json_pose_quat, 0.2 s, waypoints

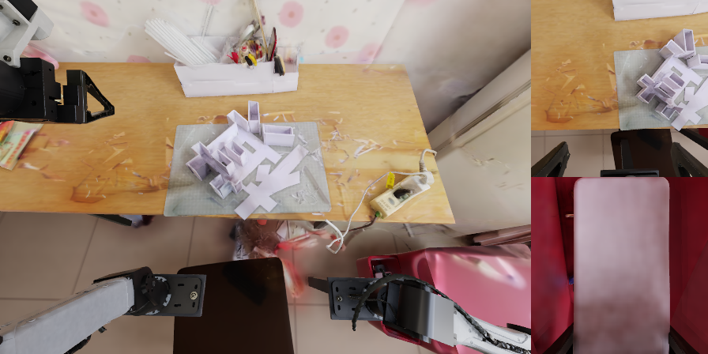R -58 -507 317, 6 -33 -94, 15 -93 34, 71. L 271 287 1046, 47 -3 -88, -3 -100 2, 92. Camera 56 -1 1291, 40 1 -92, 2 -100 -1
{"right": {"position": [-0.058, -0.507, 0.317], "rotation": [0.170, 0.982, 0.079, 0.014], "gripper": 0.071}, "left": {"position": [0.271, 0.287, 1.046], "rotation": [0.015, 0.970, -0.009, 0.242], "gripper": 0.092}}

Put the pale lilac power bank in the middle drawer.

{"right": {"position": [-0.057, -0.511, 0.309], "rotation": [0.170, 0.982, 0.082, 0.012], "gripper": 0.029}, "left": {"rotation": [0.016, 0.970, -0.009, 0.241], "gripper": 0.093}}
